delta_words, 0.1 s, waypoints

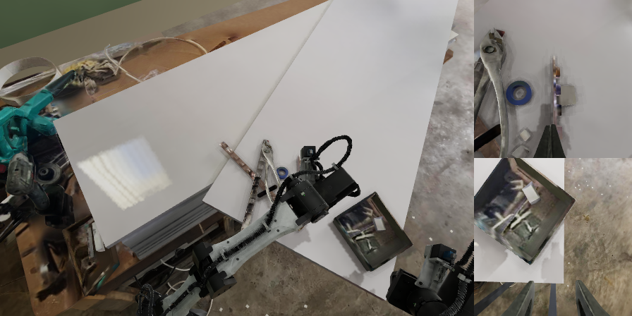R 370 644 59, 24 85 47, 88 1 -47, 42. L 184 686 326, 8 72 69, 100 -6 -6, 0. Camera 970, 0 86 50, 100 0 0

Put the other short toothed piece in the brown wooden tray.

R up 1 ccw 1 open 1 L right 6 near 6 tipright 1 open 30
